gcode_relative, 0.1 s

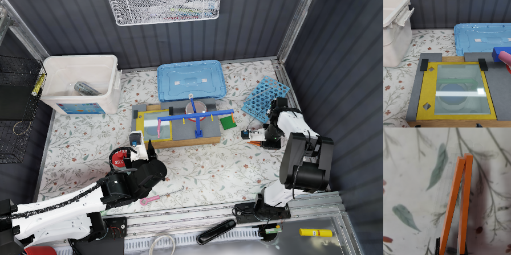R 257 -377 34, 1 0 -100, 98 -22 1, 26. L 235 100 212, 94 0 -34, -1 -100 -1, 40. Camera -91 -49 923, 46 -3 -89, -10 -99 -2

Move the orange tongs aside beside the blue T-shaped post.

T1 G91 G1 X-5.1 Y8.6 Z0.9 A-0.3 B-1.4 C0.4 S15.9
T2 G91 G1 X0.0 Y0.0 Z0.0 A0.0 B0.0 C0.0 S40.3
